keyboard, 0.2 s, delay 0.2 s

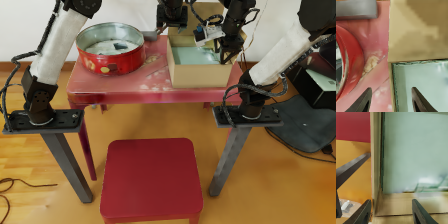R 196 397 660, -10 99 7, -17 -9 98, 58. L 25 370 779, -2 88 47, 100 1 2, 57. Camera 516, 3 72 69, 100 -4 0

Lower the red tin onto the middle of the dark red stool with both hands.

R> a19 r10 w9 q2 j2 L> a28 r9 w13 k1 e4
